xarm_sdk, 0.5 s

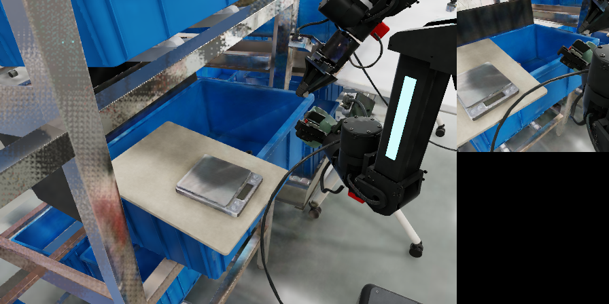R 415 -68 212, 43 42 -80, 9 86 50, 24. L 352 -14 182, 58 -81 -12, 74 46 49, 69. Camera 210 635 610, 38 -68 -62, -87 -49 0
right.set_servo_cartesian([415.1, -68.3, 212.1, 147.9, 19.5, 162.1])
right.set_gripper_position(236)
left.set_servo_cartesian([351.8, -13.9, 181.7, 103.2, 59.5, 47.2])
left.set_gripper_position(677)

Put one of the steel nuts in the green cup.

right.set_servo_cartesian([351.2, -49.4, 224.4, 147.0, 7.5, 151.3])
right.set_gripper_position(172)
left.set_gripper_position(608)
